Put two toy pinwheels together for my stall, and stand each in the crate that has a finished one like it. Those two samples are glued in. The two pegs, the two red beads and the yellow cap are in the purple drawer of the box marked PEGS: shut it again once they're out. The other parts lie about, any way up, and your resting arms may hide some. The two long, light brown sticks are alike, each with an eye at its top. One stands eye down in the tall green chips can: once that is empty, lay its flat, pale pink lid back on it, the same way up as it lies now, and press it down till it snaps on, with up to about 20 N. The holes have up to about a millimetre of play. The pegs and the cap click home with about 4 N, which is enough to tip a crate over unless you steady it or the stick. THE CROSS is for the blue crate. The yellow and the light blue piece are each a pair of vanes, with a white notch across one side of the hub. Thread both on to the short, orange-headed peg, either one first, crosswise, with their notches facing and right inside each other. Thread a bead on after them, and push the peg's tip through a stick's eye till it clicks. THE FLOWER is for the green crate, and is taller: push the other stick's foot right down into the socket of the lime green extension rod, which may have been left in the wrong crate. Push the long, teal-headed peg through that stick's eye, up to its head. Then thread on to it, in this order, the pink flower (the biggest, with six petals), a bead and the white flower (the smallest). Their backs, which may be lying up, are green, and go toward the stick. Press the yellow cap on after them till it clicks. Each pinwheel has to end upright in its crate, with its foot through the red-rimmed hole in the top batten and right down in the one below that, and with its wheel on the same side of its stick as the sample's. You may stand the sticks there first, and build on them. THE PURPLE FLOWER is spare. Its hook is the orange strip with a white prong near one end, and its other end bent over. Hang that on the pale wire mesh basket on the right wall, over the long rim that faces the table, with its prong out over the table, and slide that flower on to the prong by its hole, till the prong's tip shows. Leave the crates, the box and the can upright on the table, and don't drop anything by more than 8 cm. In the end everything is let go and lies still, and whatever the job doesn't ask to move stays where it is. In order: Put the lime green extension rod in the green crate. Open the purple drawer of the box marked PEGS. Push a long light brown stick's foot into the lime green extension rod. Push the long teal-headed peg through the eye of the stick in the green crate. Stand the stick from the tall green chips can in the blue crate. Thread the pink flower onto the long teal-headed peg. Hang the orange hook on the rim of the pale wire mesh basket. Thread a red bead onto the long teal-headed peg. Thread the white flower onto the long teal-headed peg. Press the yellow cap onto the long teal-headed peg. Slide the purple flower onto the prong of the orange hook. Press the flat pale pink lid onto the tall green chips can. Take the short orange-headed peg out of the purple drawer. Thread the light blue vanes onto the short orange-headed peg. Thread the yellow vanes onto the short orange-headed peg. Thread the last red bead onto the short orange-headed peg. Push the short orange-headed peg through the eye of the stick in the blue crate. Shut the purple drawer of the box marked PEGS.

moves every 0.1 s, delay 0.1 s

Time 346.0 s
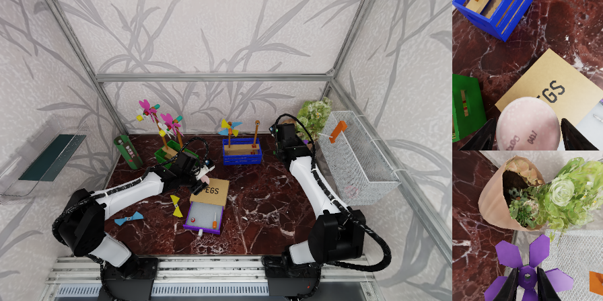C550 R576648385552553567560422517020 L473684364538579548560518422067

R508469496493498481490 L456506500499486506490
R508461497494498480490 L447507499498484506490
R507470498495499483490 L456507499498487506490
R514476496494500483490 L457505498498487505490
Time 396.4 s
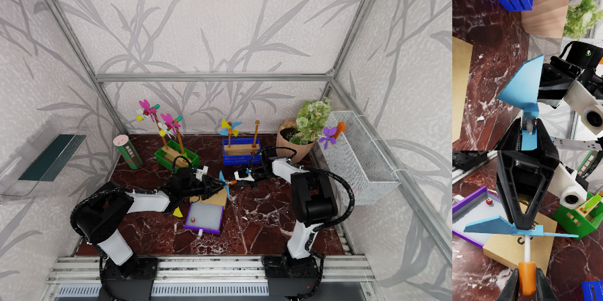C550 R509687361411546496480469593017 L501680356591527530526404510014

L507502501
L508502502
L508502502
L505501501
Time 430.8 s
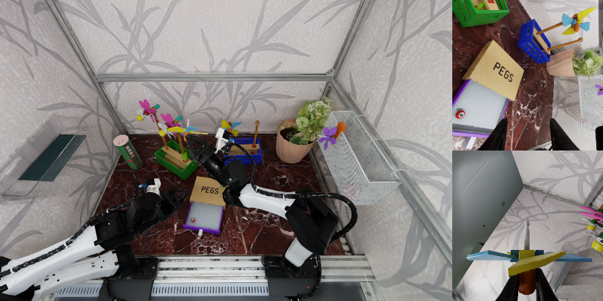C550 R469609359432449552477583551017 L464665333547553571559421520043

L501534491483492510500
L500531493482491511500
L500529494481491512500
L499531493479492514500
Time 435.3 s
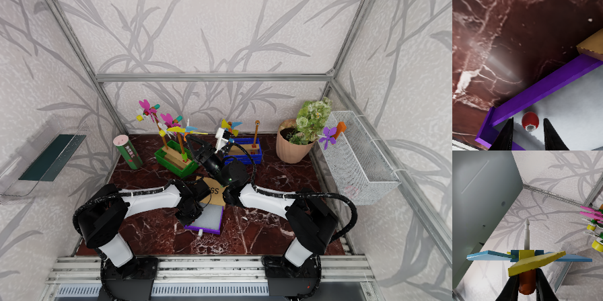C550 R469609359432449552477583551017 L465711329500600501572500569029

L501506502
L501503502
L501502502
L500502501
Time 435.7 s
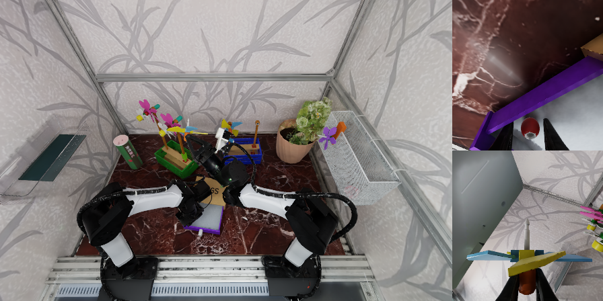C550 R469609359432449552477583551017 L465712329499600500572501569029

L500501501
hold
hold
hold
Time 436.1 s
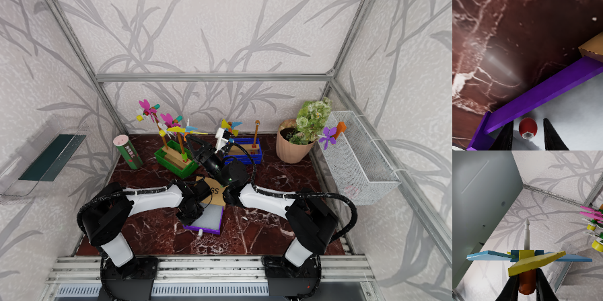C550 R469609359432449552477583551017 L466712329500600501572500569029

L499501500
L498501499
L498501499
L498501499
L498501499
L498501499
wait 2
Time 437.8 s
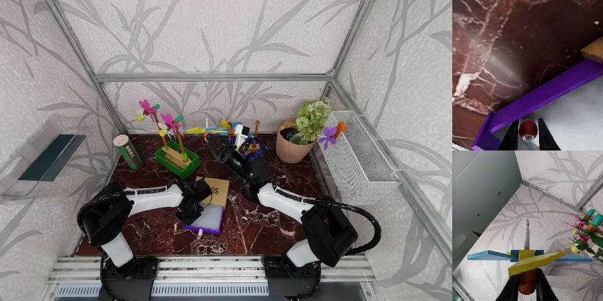C550 R487614361423456545488581558017 L465711329497600500572502570018

R518548481503488480490 L495456504497499496490
R517548479504488480490 L491451505496498495490
R511536482503491485490 L492462502496499496490
R508536481505492486490 L488466501493499494490
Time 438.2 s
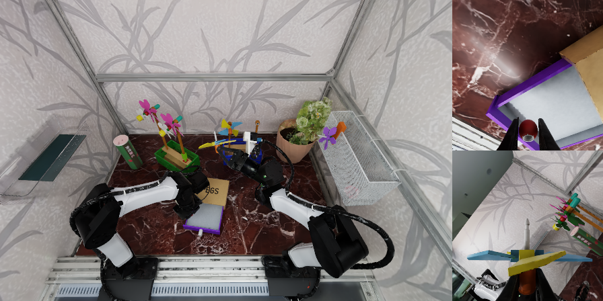C550 R495626357413469537497580560017 L464699333501600500569500573018

R507539478507492486490 L483467502490499491490
R509546477509492484490 L480462507490497488490
R508546476513494485490 L486455506492497484490
R504543472517493486490 L493453501493498481490
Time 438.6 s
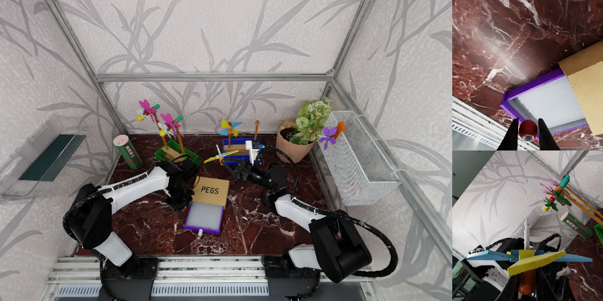C550 R498638351407479530504577564017 L457692337508599492564501577018

R501536473517494489490 L498458497493499482490
R499534472518494490490 L506457495494499481490
R496534471520494491490 L513455493495499480490
R495532473518494492490 L516456493497499480490
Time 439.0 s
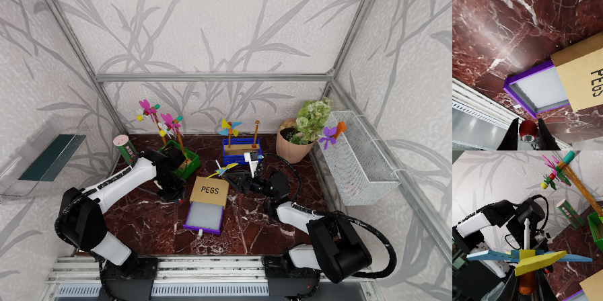C550 R498649343404485522507565575017 L456681339523597487560497580018

R491532470518493493490 L520453491497498479490
R487531467518492493490 L523452489497498479490
R485531464517492493490 L526450488497498479490
R483528463516492495490 L527450486497497480490
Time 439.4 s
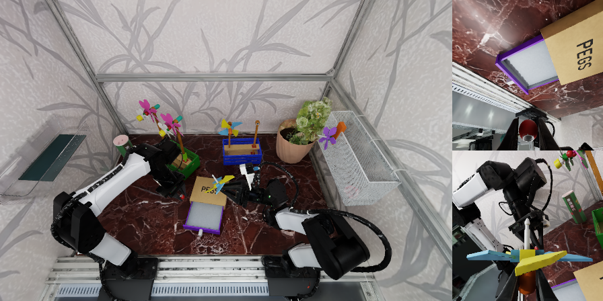C550 R494658334401489512505552586017 L461670338538591485557489581018

R482526464515492496490 L527450483496497480490
R483524467513493497490 L527453482496498481490
R487518475511496498490 L524459483496499483490
R493512487507500499490 L523466483497500485490
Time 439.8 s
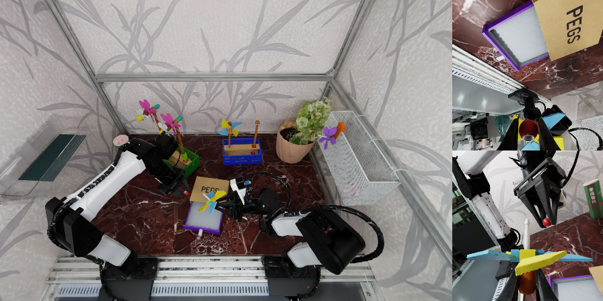C550 R488664322400492499496540592017 L467660335551584484552484584018

R498508497504502499490 L522471483497500487490
R500507501501503499490 L521474484498500488490
R500508501 L519475487499500488490
R500508501 L517476490500500488490
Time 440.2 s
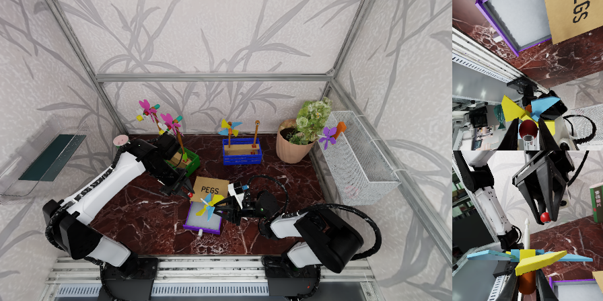C550 R488664321400491499496535594017 L471657331556581480551486585018

R500508500498501498490 L516478491501500489490
R500508500 L515479492501501489490
R500505500 L514480491501501490490
R500504500 L514481492501501490490
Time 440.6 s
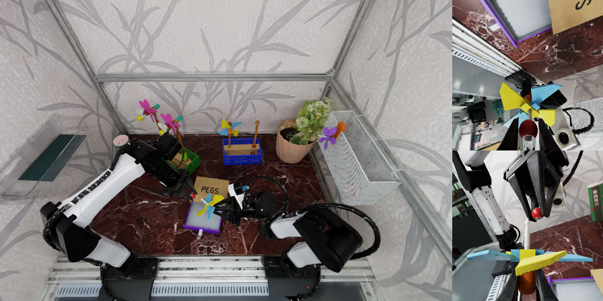C550 R488665321400492500497536593017 L474654329559578480550485585018

R500502499 L512482492501501491490
R500502499 L510484493501501491490
L507485495501501492490
L506487495502501493490
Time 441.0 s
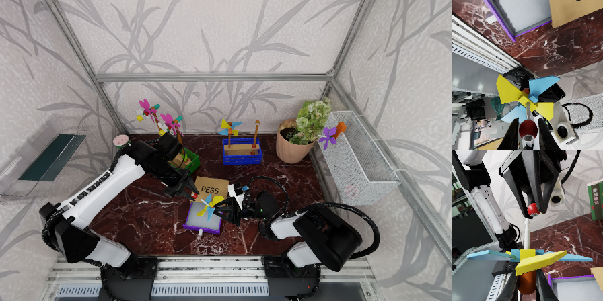C550 R488666321400492500498536593017 L476653329561577480549484586018

L506487495502502493490
L506487495502502493490
L505489495501502494490
L503493497501501496490
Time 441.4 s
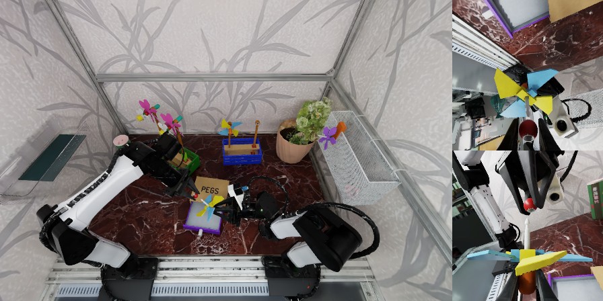C550 R488666321400493500498537593017 L477651328564574480549481585018

L502497499
hold
hold
hold
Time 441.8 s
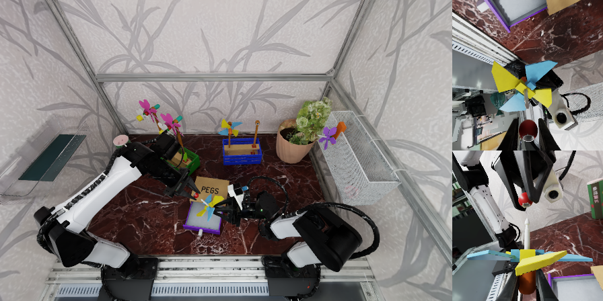C550 R488666321400493500498537593017 L477650327566573480549479585018

hold
L501503500498501501490
L503506500497503502490
L504508499497504502490
L506509499496504503490
L506508499497504502490
L504505499498503502490
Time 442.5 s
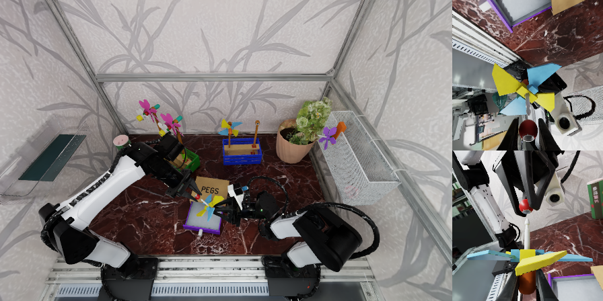C550 R488666321400493500498537593017 L479652327564573476551483584018

L502502500
hold
hold
hold
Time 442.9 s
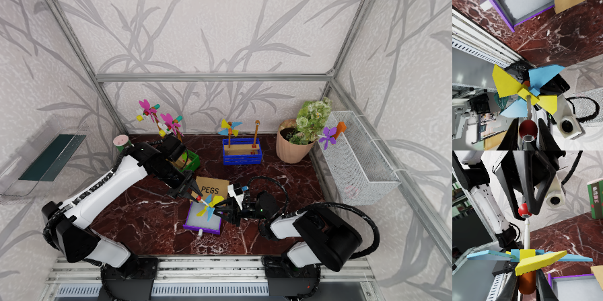C550 R488666321400493500498537593017 L479652326563573475552483584018

hold
hold
hold
hold
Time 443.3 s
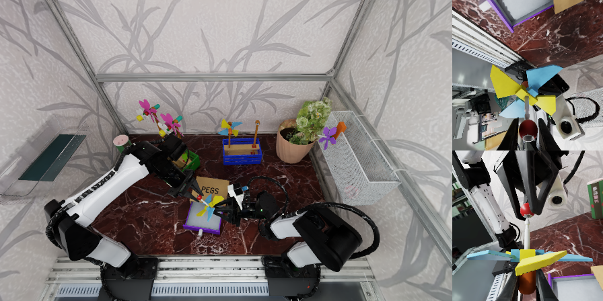C550 R488666321400493500498537593017 L480652327563573475553483583018

hold
hold
L501502500
L502504499499501501490
L503505498
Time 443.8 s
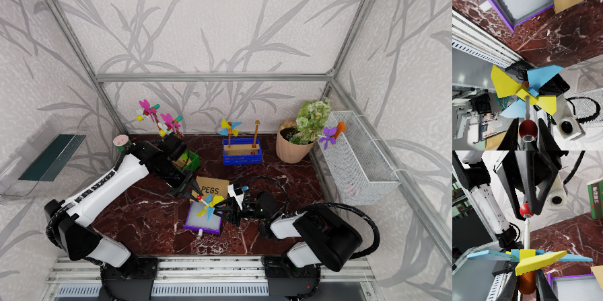C550 R488666321400493500498537593017 L480652327563573474553484583018

L504507498498501502490
L504507498
L505508499
L505509498
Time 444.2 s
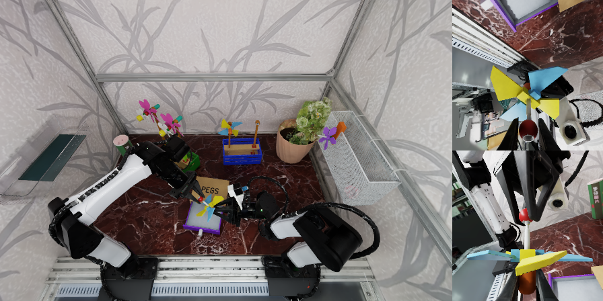C550 R488666320400493500497537593017 L481654326561574472555485582018

L504509498
L505510498
L505510498
L505511498
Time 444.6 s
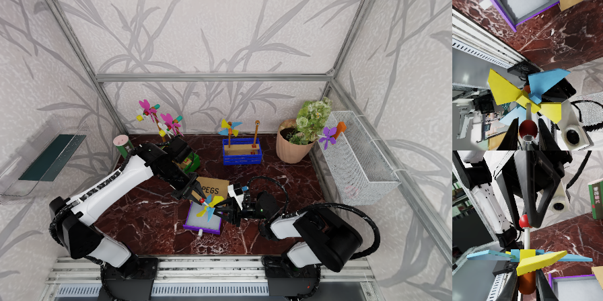C550 R488666320400493500497536593017 L482655325561574472556486582018

L504510498
L504509498
L504510498
L505510498
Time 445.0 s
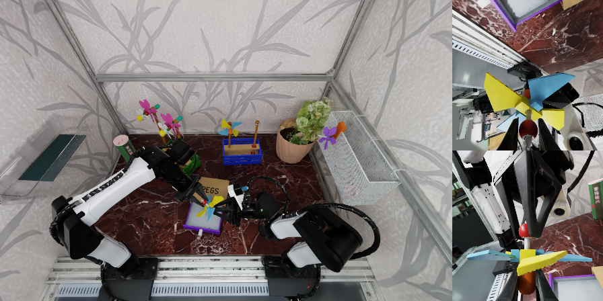C550 R488666320400493500497536593017 L484657324561574471556486582018

L503509499
L501506499
L500505500
L499504500
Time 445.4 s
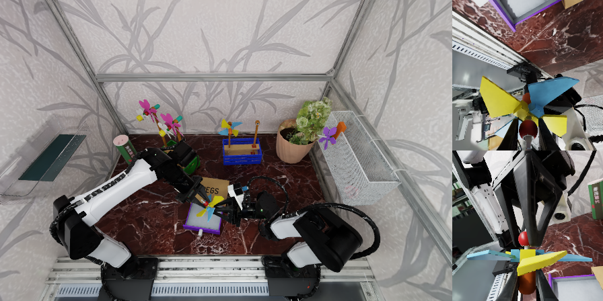C550 R488666320400493500497536593017 L485659324561574471556486582018

L499504500
L499504500
L499503499
L498502499
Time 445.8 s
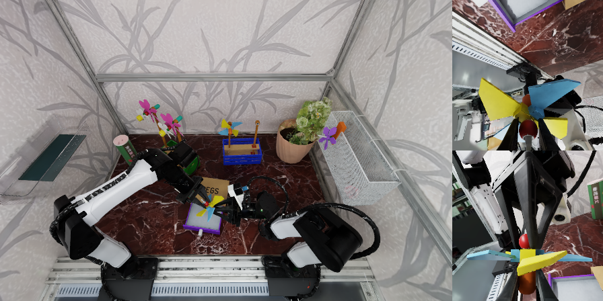C550 R488666321400493500498537593017 L485660324561574471555486582018

L497500499
L497499499
L498499500
L498500500
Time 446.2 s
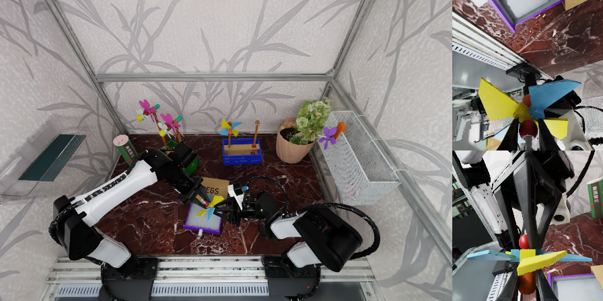C550 R488666321400493500498537593017 L485660324561574472555486583018

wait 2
L499500500501501501514
L500500500500501500514
L500500500500501500513
hold
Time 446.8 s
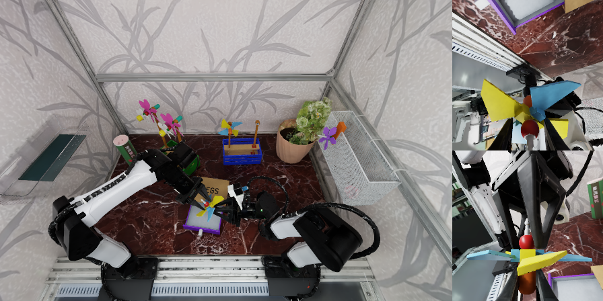C550 R488666321400493500498537593017 L485660324560575472555487583031

L502499500
L502498501
L495490504
L488482507
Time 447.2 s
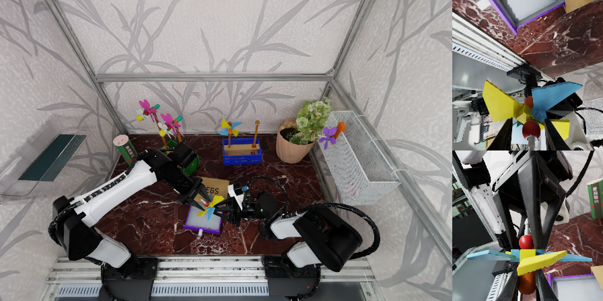C550 R488666321400493500498537593017 L484660324560575472555486582031

L482474509
L478473510
L477483513500500504500
L478493518502501508500
